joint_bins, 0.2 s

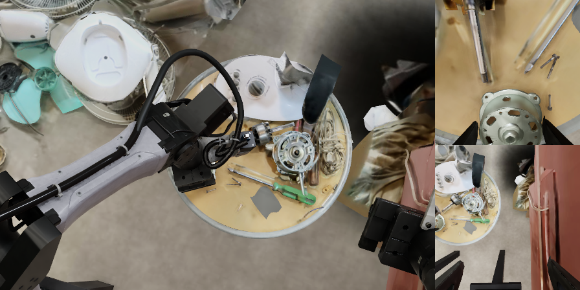R joints -13 78 98 -84 -5 -10, 277 -278 298, 46 -1 -89, -2 -100 0, 92. L joints -29 111 77 -49 5 31, 329 30 36, 8 -14 -99, -87 -49 0, 67. Camera 152 -61 887, 25 7 -97, 28 -96 0

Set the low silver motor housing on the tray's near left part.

128 128 128 128 128 128 255 127 127 127 129 127 126 254
